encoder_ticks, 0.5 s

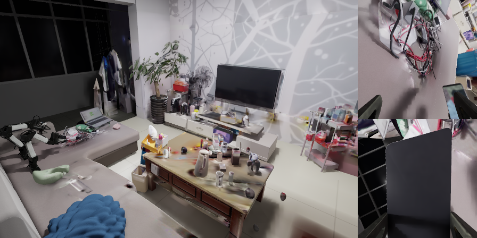R joints 14 88 39 27 -47 95, 351 18 177, 43 87 -26, -43 -5 -90, 79. L joints 22 64 50 -27 25 -31, 331 259 224, 80 -13 -58, 35 -69 63, 94. Camera -313 -2601 1367, 71 59 -39, 64 -77 0
2212,3054,2496,2357,1511,3129,79,2301,2775,2622,1741,2333,1690,94

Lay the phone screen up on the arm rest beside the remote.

2218,3023,2502,2435,1478,3140,38,2134,2885,2525,2168,2438,1212,94
